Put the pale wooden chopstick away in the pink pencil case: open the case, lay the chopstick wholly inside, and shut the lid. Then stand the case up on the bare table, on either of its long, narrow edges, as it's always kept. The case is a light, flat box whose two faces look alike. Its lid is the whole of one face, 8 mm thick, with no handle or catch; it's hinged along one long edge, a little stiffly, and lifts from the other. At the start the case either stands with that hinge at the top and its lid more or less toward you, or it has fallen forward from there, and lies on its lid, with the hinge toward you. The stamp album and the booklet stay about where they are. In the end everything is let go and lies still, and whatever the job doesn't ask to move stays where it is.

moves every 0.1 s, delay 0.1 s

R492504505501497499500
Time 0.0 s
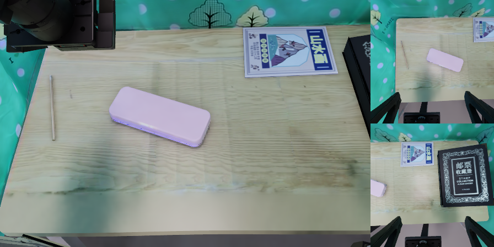C556 R576598351505586550600496496093 L462596353500589545600501499093

R485507509502494498500
R463519515502485498500
R447524519504479498500
R434530520504475498500
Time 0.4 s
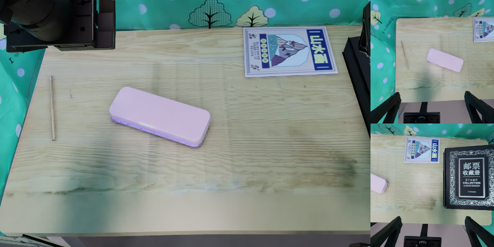C556 R568604352501588547600496507093 L462596353500589545600501499093

R431531521504474499500
R430532522504473499500
R429534524504473499500
R427538524502472499500
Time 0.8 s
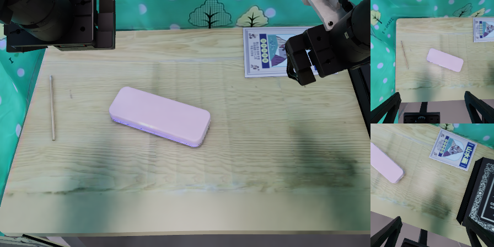C556 R545617356487590542592495538093 L462596353500589545600501499093

R426539523502471499500
R426539521502470500500
R425539519501469501500
R424540516500468501500
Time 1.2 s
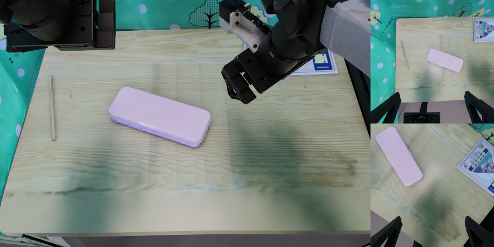C556 R523632361479592533577495564093 L462596353500589545600501499093

R424540515499468501500
R424534516500469502500
R425530517501470503500
R440521514501477503500
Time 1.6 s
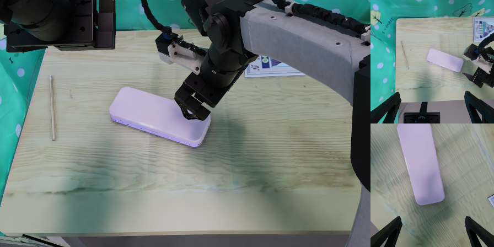C556 R501649365474595519553498585093 L462596353500589545600501499093

R454515510500483503500
R473504506501490503500
R484498503501494503500
R490496500501496503500
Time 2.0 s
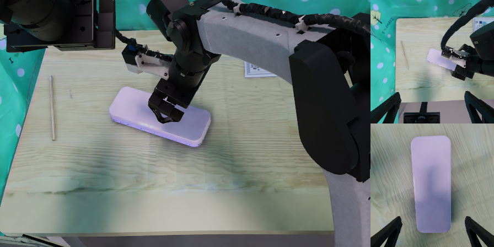C556 R489655368471595514540498592093 L462596353500589545600501499093

R490496500500496503500
R490496500500497503500
R491496500500497503500
R492498499500497502500
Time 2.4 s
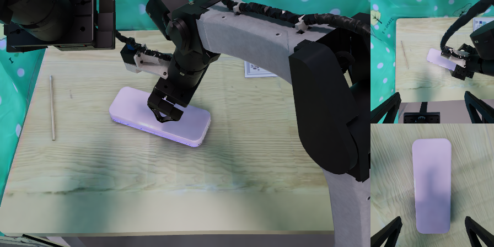C556 R488654369470594514539498592093 L462596353500589545600501499093

R495500499
R497501500
hold
hold
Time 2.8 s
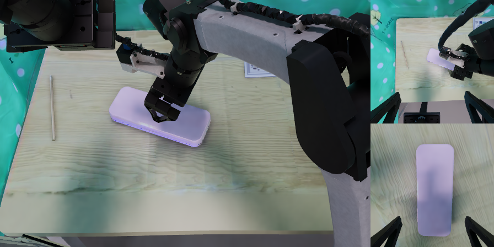C556 R486654369468594514536499593093 L462596353500589545600501499093

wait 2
R501505501
R501511502500501500500
R501521503
R502529502
R503527501
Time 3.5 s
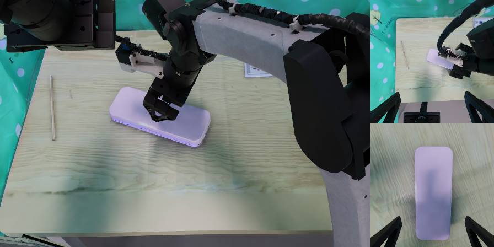C556 R486656370467593514536498593093 L462596353500589545600501499093

R503525500
R502520501
R503518500
R503518500
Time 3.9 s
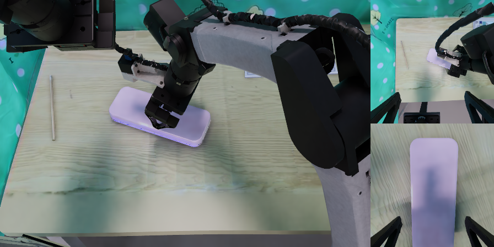C556 R485663370468594514536499593093 L462596353500589545600501499093

R503517499
R504517499
R504516498
R504516498
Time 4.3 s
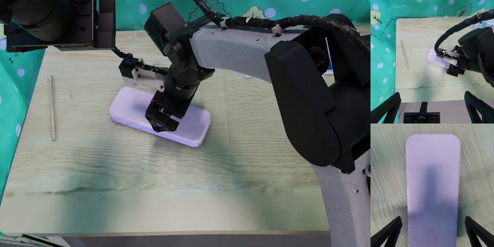C556 R485666370467593514536498593093 L462596353500589545600501499093

R504515497
R505513497
R505510497
R505508497
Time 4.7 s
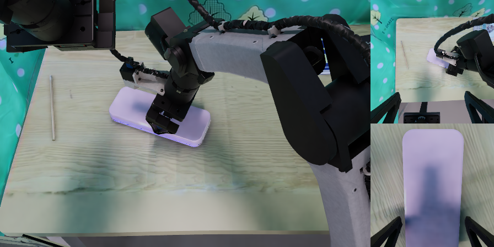C556 R485668370467593515536498593093 L462596353500589545600501499093

R505508497
R505508496
R505508496
R505507497
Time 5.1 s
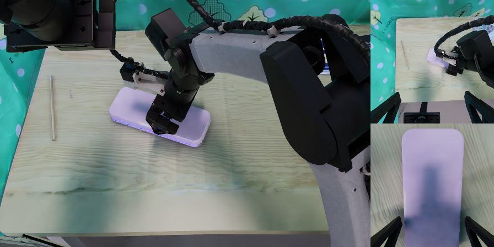C556 R485669370467593515536498593093 L462596353500589545600501499093

R503504499
R502501500
hold
hold
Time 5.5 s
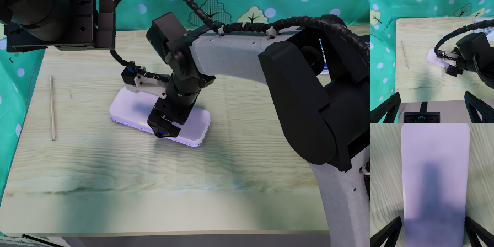C556 R486670369468594514536499593093 L462596353500589545600501499093

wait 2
R501500500500501500494
R500500500500501500494
R500500500500501500488
R500499501500501500488
R501499501500501500488
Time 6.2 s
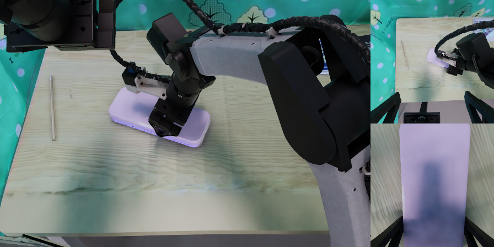C556 R486670369468594514537499593084 L462596353500589545600501499093

R500499500500501500488
R500499500501500500488
R500499500501500500494
R501499501501500500494
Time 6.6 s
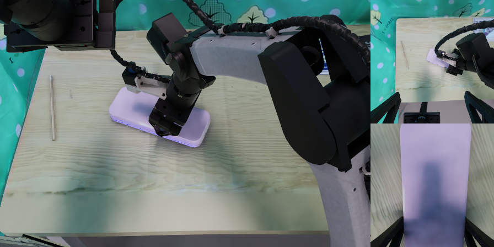C556 R486670369468594513537499593082 L462596353500589545600501499093

R501497497496503501494 L504500502501501497500
R501496493491506503504 L508500504501502495500
R500490491482513508500 L516503510502504486500
R499485490473519513500 L523507515502506478500
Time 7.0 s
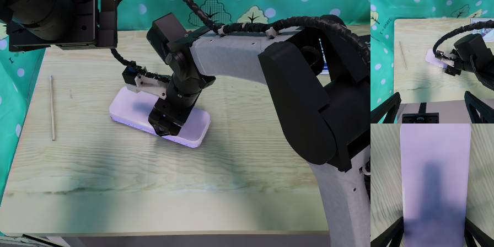C556 R486670369467594512540502592082 L464596354503589546600498497093

R500480496467525519500 L527513522501506469500
R499476503465528524500 L532514526502508462500
R500473507467528528500 L532514527503508460500
R499471509470527530500 L532513528503508459500
